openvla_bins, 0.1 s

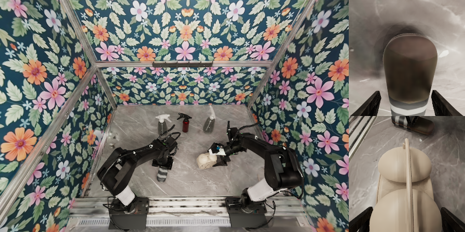R 224 251 847, -73 52 44, -20 -79 59, 87. L -68 308 870, 0 64 77, 98 16 -14, 70. Camera 903, 0 -64 -77

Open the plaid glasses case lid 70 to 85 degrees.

138 120 122 128 128 128 242 128 128 128 128 128 128 194
